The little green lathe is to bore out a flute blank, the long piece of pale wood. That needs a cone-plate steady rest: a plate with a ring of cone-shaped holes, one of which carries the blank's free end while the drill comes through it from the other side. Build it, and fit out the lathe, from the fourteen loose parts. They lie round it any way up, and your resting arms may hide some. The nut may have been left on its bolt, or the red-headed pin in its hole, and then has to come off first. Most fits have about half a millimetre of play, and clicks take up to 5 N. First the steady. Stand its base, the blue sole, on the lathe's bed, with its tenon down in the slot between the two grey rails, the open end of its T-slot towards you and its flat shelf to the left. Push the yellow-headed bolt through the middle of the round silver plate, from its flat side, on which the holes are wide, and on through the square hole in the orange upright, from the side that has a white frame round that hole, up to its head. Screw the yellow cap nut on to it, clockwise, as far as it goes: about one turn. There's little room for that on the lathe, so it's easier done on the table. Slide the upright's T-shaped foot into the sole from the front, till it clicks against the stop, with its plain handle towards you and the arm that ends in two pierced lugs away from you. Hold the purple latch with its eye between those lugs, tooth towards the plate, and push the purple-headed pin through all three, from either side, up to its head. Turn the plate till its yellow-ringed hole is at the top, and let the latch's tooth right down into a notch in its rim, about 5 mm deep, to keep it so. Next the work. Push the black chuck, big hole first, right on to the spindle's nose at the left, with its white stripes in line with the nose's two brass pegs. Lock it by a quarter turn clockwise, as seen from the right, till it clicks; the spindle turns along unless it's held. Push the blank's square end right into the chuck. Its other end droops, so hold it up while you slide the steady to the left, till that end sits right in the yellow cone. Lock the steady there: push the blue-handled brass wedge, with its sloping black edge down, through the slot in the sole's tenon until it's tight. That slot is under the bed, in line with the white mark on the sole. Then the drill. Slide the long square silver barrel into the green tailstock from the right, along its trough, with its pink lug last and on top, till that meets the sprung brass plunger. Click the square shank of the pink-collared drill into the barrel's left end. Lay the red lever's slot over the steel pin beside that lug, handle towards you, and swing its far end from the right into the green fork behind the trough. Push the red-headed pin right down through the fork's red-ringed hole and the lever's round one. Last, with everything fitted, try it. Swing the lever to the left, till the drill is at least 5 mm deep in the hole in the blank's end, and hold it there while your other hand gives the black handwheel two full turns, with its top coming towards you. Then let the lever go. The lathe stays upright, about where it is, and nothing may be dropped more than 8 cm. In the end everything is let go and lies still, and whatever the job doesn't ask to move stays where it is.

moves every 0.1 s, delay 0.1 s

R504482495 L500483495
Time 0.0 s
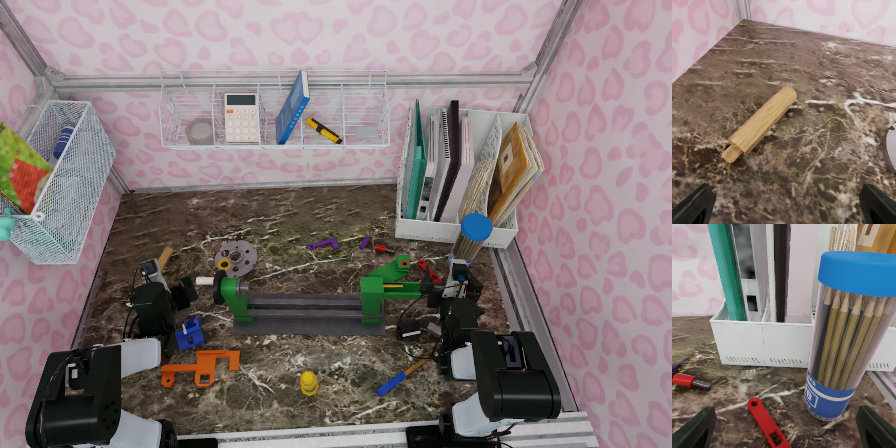C555 R570718367510515598600498491094 L392729365469546583593499536094

R509465490 L499465490
R511449486 L499448486
R513450486 L500439486
R509463501486500502500 L492447489493496499500
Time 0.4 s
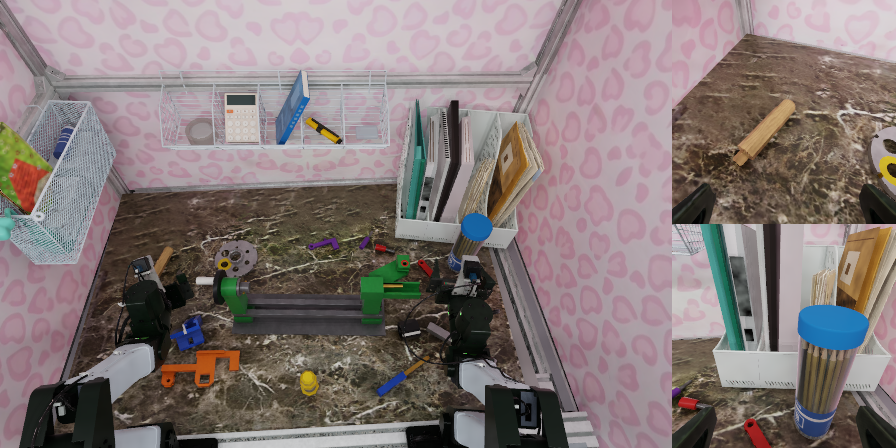C555 R573701364511506599599498489094 L392717363469543585593498536094

R507472515477501504500 L483458490484492497500
R503472523471501505500 L479463488477489496500
R502474521468502505500 L480465481473487496500
R496479511465502506500 L493467472471490498500
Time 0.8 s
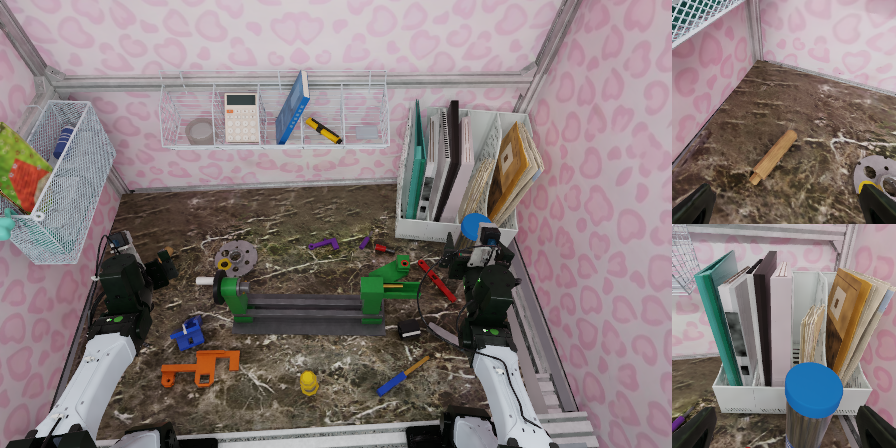C555 R576681370512515598599498488094 L389695364466548581592497540094

R493483503464502506500 L504470465469493499500
R488487491464502506500 L518477459470498501500
R487489482464501505500 L528479455473502502500
R484497474467500505500 L530487455477505502500
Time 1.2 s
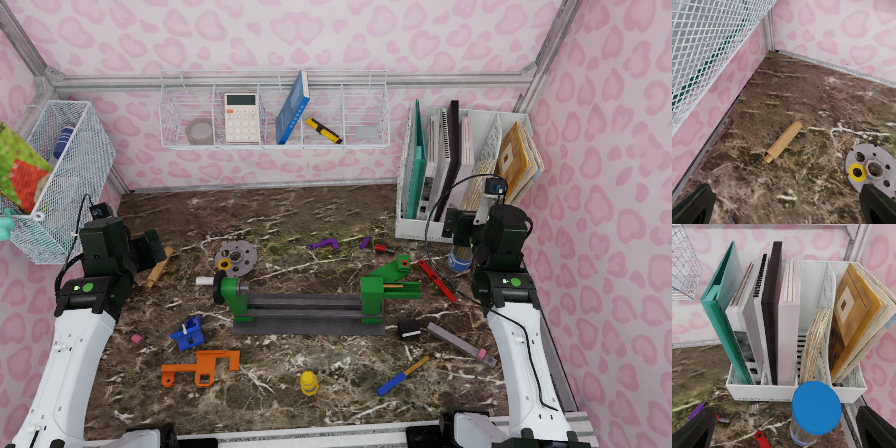C555 R573665375510540591599499490094 L392678359465563570591504542094

R484501470469500504500 L527491458481506503500
R485507469472500504500 L523494463484505503500
R482506468474499504500 L525494466488507502500
R480505466476498504500 L527492468491509500500
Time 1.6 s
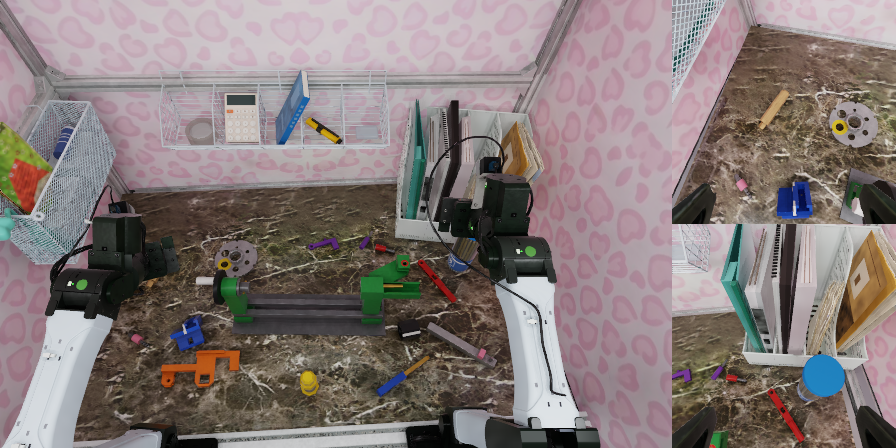C555 R567659369506561579600499493094 L404673350472572563595509531094

R478504465478497504500 L526493470493509499500
R474506463480496505500 L527493470495510497500
R470509461481495506500 L528494470497510493500
R469511462483495507500 L527495472498510492500
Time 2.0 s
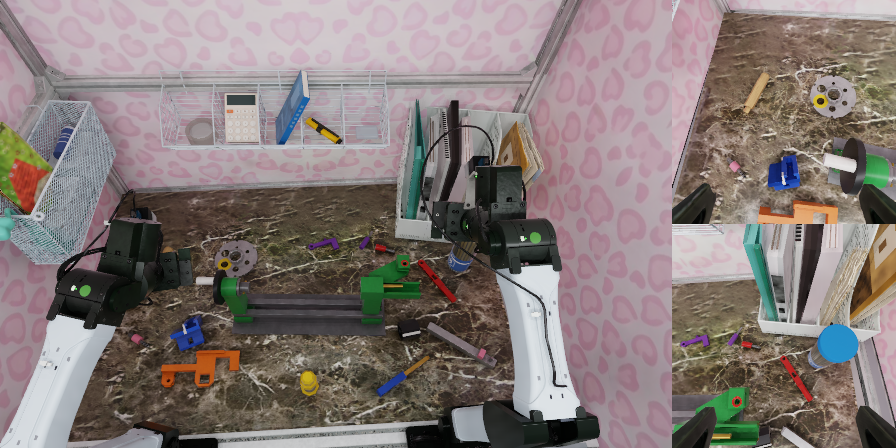C555 R560657361500574567600501498094 L415672344481577561598510518094

R469514463487496507500 L524497473497509489500
R469517465490497507500 L523501473496508488500
R470518466493497507500 L522504474495507487500
R475518465497499507500 L518502471494507489500
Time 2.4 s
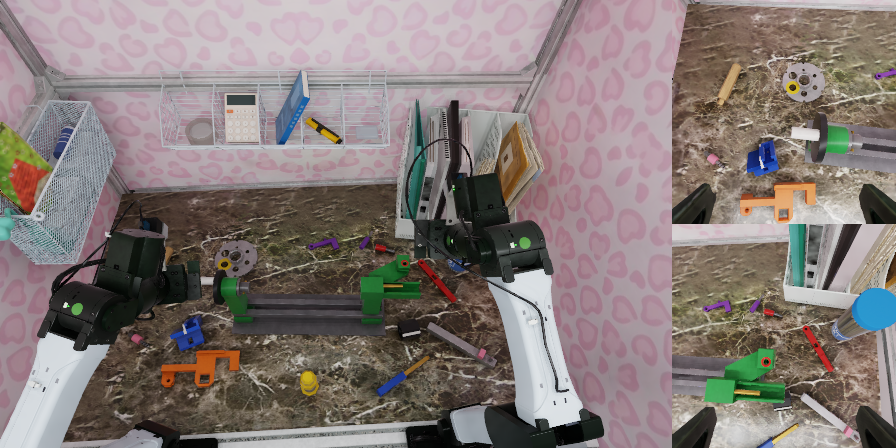C555 R550662351492582557600507505094 L424670338495579561600500508094

R482517468500500506500 L513502469493505491500
R486515473502501505500 L509500470492504492500
R490509482504502504500 L506499473493503494500
R494503487504503502500 L503497481495501496500
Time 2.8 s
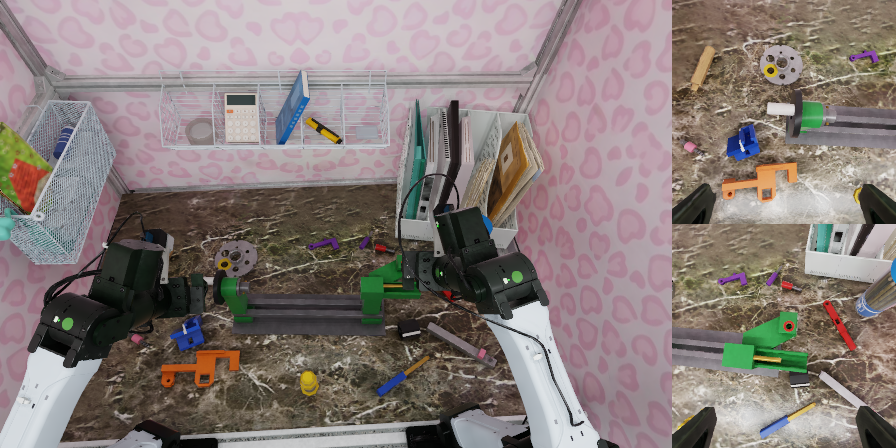C555 R544669339486583553599512508094 L428671331506582557600491502094

R498500490502503501500 L501496486498501497500
R500498491501503500500 L500496490
R502498491500503499500 L499496492
R502500489 L498496494
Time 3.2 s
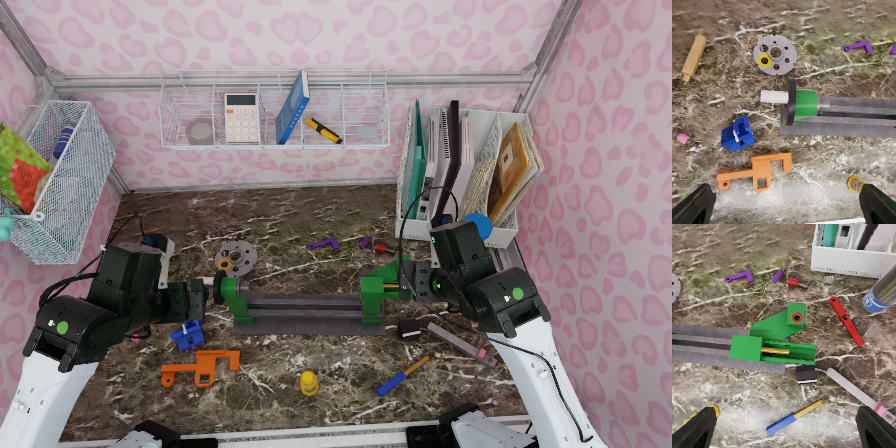C555 R542669336484582555599514508094 L430671328509583555599489501094

R503501487 L498497494
R504501486 L498497495
R505502486498502498500 L499497497
R505502490498502498500 L499498499
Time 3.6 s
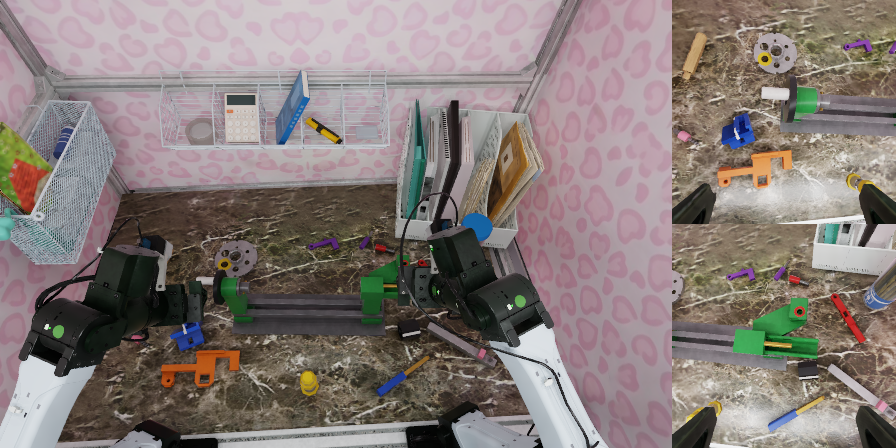C555 R541669333484582555599514508094 L429671327509583555599489501094

R505502493498502498500
R504502496
R503501496
R503501497
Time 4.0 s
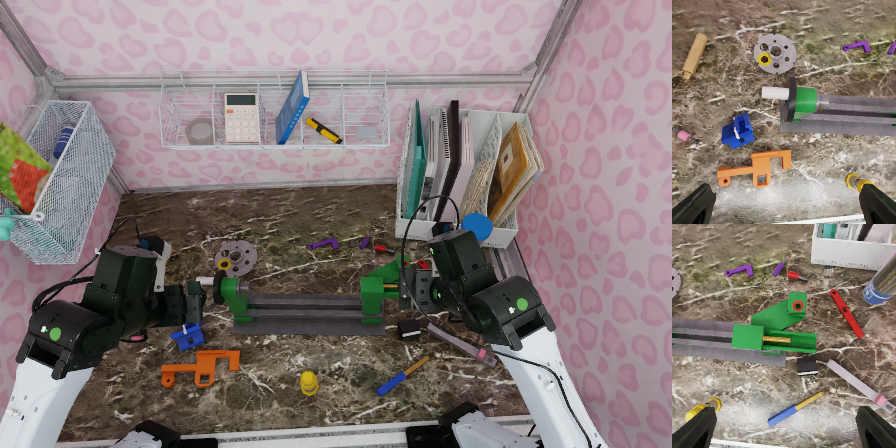C555 R542669332485583554599514507094 L429670326509583555599488501094

R503501497
R504500497
R503500498
R502500499
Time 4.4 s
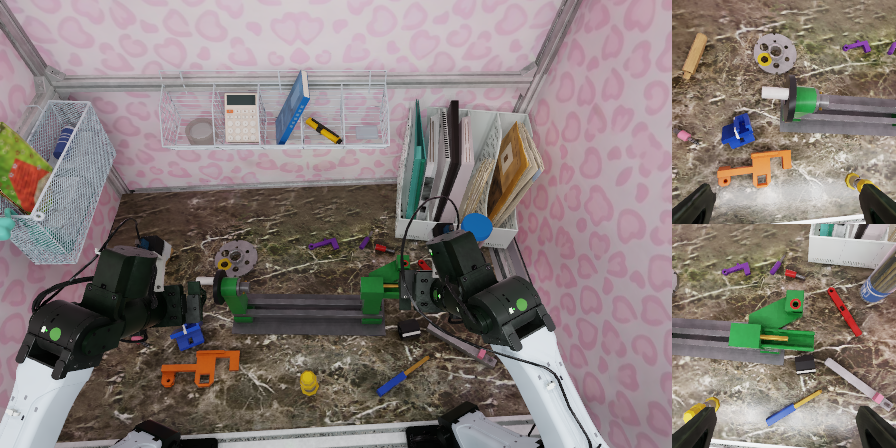C555 R542670331486583554599512506094 L429670326509583555599488501094

R500499499
hold
hold
hold
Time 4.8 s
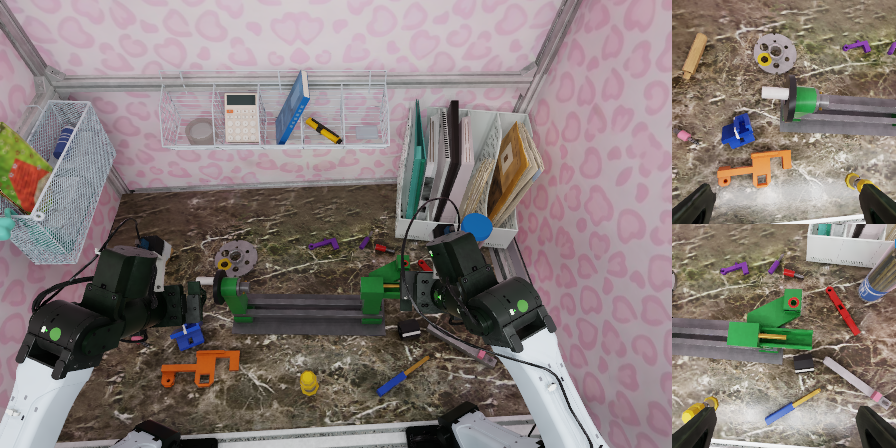C555 R543670331487583554599512506094 L429670326509583555599488501094

hold
R512506507498502498500 L504513507493499501500
R524512514495504495500 L508526514487499502500
R526515515494504494500 L508529516485499503500
R525519514492502494500 L498533515485497504494
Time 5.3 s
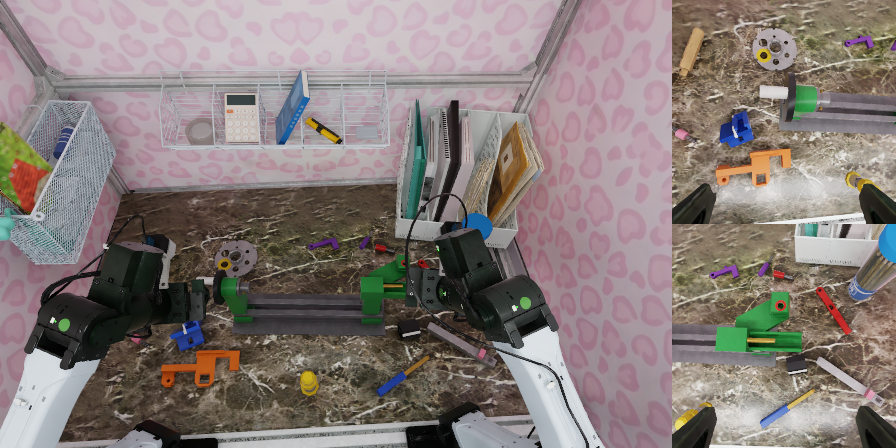C555 R548671333492584553600510500094 L430674329509586550599489502094

R524521511492500495500 L488535513486494506494
R525519510493500496500 L481530508488494506500
R525519504496499496500 L476535507486494507494
R524518500499498497500 L471539507484493508494
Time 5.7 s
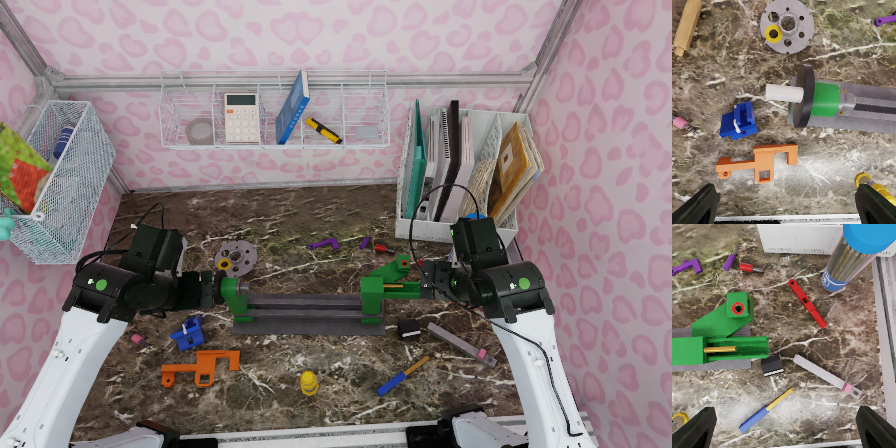C555 R557676336500588547600504493094 L428683334503593537599493509087

R522516497501497498500 L470538504485494508500
R519511494506496498500 L469536501484494507493
R515508492510495498500 L466535500484494507493
R511507492511494498500 L466533499484494507500
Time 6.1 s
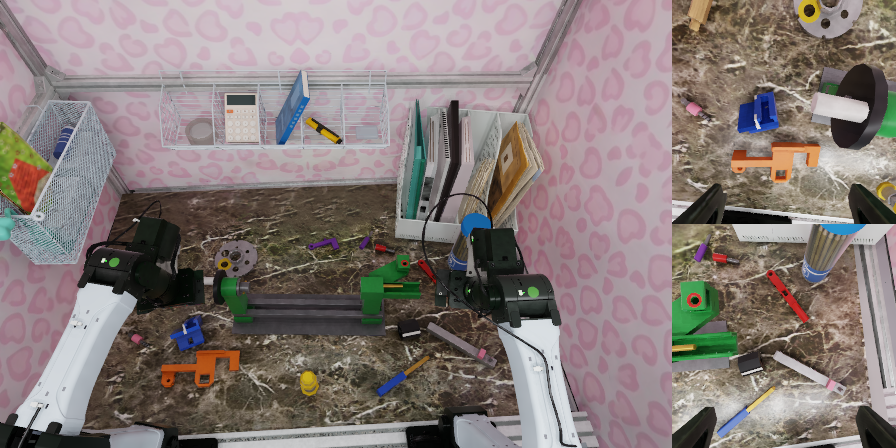C555 R565682333504589546599500490094 L419693336496597524598500518078

R506502498509494498500 L465535495482494506494
R501499506506494499500 L464534492481494505494
R498499509503495500500 L466531490482495505500
R498500508502496501500 L466532487481495503493
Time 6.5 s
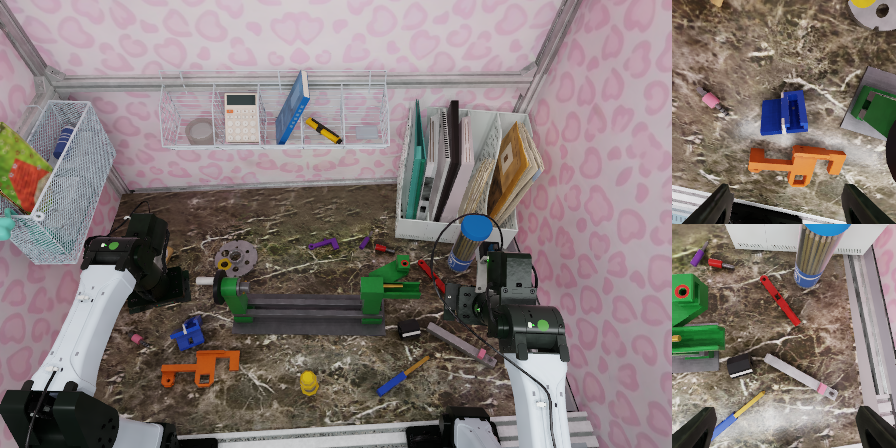C555 R568683330505584554600499492094 L409702337492599509596505527071

R498501507501497501500 L467533485479494501493
R499501506 L472528485481495501500
R499501505 L474529484479495498500
R499501503 L476528483477494496500
